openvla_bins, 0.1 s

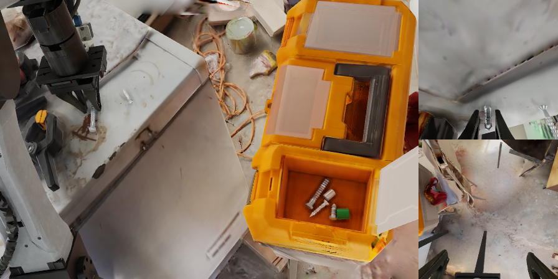R 504 56 334, 34 -1 94, 90 30 -32, 93. L -192 -56 852, 18 67 73, 98 -15 -10, 20. Camera 713, -16 -44 -88

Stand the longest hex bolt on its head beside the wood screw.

128 128 128 128 128 128 255 128 128 129 128 128 128 57
